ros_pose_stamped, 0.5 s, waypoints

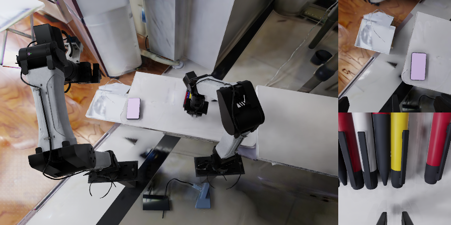R 245 -152 19, -5 -1 -100, -29 -96 3, 18. L 280 269 304, 47 -2 -88, -1 -100 2, 95. Camera -159 -13 841, 46 -1 -89, -5 -100 -1
right_pose: {position: {x: 0.2454, y: -0.1516, z: 0.0189}, orientation: {x: 0.989, y: -0.146, z: -0.021, w: 0.010}}
right_gripper: {position: 0.0176}
left_pose: {position: {x: 0.2803, y: 0.2692, z: 0.3038}, orientation: {x: 0.970, y: -0.004, z: 0.242, w: 0.009}}
left_gripper: {position: 0.0946}

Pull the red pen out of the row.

right_pose: {position: {x: 0.2568, y: -0.1483, z: 0.0195}, orientation: {x: 0.989, y: -0.147, z: -0.007, w: -0.001}}
right_gripper: {position: 0.0181}
left_pose: {position: {x: 0.2803, y: 0.2692, z: 0.3039}, orientation: {x: 0.970, y: -0.004, z: 0.242, w: 0.009}}
